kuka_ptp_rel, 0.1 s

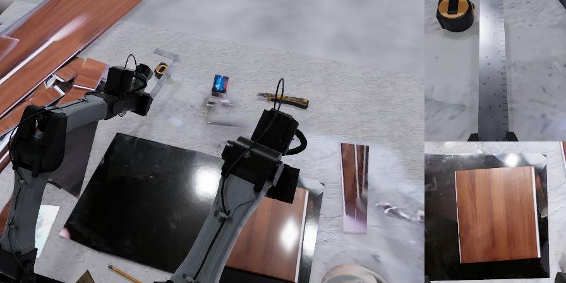R joints -12 77 99 -84 -6 -11, 274 -272 314, 46 0 -89, 0 -100 0, 92. L joints -6 135 103 -8 4 3, 626 157 71, 75 -14 -65, -18 -98 0, 22. Camera -194 -309 1035, 59 18 -79, 29 -96 0

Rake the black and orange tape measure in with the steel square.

L: PTP_REL {A1 -0.06, A2 1.34, A3 1.86, A4 -0.67, A5 -0.10, A6 -0.04}
L: GRIP(0.0)
